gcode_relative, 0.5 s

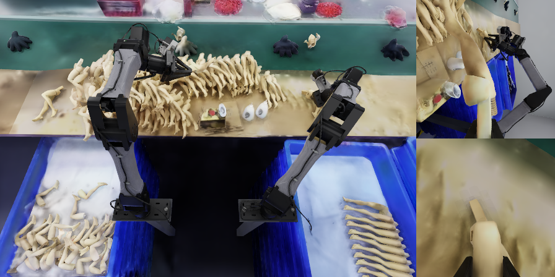R 497 -496 50, 59 9 -80, 40 -90 20, 29. L 430 65 270, 11 -92 -37, -15 -39 91, 11. Camera -162 -7 884, 46 0 -89, 0 -100 1

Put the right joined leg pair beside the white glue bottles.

T1 G91 G1 X0.1 Y0.8 Z0.2 A0.0 B0.0 C0.0 S0.0
T2 G91 G1 X0.7 Y-1.5 Z24.5 A-1.8 B-4.9 C-0.8 S0.3
